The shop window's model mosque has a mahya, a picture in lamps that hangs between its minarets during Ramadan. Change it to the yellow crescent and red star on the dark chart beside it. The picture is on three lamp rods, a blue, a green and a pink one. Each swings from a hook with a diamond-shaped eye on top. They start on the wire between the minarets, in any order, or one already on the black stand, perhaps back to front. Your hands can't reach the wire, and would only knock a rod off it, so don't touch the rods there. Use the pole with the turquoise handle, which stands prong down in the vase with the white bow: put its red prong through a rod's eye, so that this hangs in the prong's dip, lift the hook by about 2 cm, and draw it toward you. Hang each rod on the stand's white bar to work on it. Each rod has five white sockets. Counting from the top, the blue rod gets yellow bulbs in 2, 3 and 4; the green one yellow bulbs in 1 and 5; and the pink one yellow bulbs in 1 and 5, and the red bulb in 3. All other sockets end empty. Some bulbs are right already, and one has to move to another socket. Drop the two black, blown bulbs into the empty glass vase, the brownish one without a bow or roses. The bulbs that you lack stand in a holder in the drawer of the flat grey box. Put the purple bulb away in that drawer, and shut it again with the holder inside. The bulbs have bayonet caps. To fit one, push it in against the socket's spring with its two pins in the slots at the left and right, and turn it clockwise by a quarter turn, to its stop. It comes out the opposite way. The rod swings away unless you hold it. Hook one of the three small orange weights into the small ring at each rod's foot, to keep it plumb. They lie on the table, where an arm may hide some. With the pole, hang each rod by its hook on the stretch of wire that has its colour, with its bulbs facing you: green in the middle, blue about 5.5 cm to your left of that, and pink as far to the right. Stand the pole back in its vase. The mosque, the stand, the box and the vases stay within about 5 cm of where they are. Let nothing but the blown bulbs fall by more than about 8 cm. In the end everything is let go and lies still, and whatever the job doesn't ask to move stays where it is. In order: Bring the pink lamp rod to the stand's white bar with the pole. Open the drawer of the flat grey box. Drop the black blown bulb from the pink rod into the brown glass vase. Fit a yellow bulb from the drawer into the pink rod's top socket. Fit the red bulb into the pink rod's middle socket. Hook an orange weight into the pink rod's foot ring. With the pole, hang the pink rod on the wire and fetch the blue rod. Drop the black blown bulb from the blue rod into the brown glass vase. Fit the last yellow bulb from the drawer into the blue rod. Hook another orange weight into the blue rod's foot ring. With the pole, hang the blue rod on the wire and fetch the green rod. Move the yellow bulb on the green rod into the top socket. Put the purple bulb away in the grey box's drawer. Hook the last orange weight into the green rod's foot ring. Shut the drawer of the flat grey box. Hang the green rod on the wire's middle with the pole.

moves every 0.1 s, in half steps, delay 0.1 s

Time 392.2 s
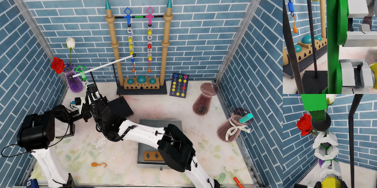C550 R433635371452499588588503548021 L431676380587501549549499413020

R498502506583504350490 L506502495
R501502504558504390490 L503502497
R501502504536504429490 L503502497
R504504499515504463490 L503502497
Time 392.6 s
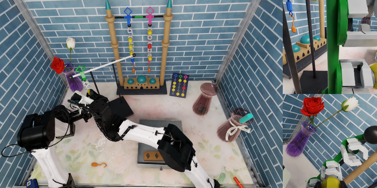C550 R433636372452499588568436537021 L432676379588501548548498412020

R509504492506506479490 L503502497
R510504486502506488490
R512504481498506493490
R513506479494504494490
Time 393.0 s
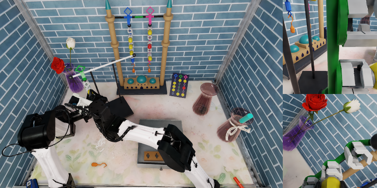C550 R434636371454500589561428532021 L432676379588500548548499412020

R515508477491504495490
R515492477494504498490
R518476476499502502490 L497498503
R516478474504500501490 L497498503
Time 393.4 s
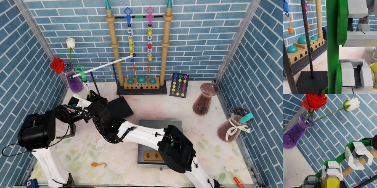C550 R435636370455500590562428531021 L433676378589501546546500411020

R516482469508498502490 L497498503
R516488469508496500490 L497498503
R515492471504494499490 L494498505
R514498473501494496490 L492500506
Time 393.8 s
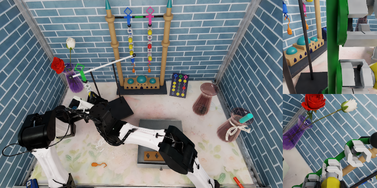C550 R436636368455497589562428529021 L433676378589500546546502411019

R512502474499494496490 L492502506496496499490
R514500473500494494490 L492502506496496499490
R516500474498494493490 L492502506496496499490
R518500474496496493490 L494502506496496499490
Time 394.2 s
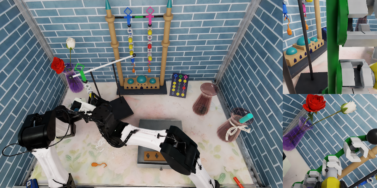C550 R437636366453496588562427530021 L433676378589500546546502411019

R515498477496496493490 L494502505
R512498481497498495490 L496502505
R511496485 L496500505
R511492485 L499500504
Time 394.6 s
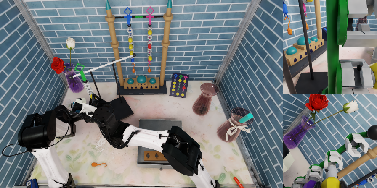C550 R438638365452498588560426531021 L433676378589500546546502411019

R511482485 L499500504
R511476485 L499500504
R508472486 L497500503
R506466487
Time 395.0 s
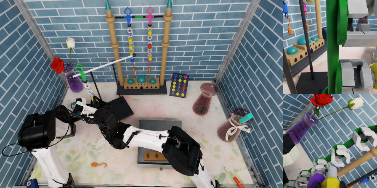C550 R438640365451501587558425533021 L433676378589500546546502411019

R504472493
R503488497
hold
R499508502
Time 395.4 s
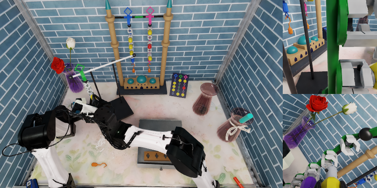C550 R439635363451498587559426532021 L433676378589500546546501411019

R499508502
R499508502
R499506502
R499506502
R499504502
R499504502
R499504502
R499504502
R515520486492506493490
R530534469486512485490
R529506459483512487490
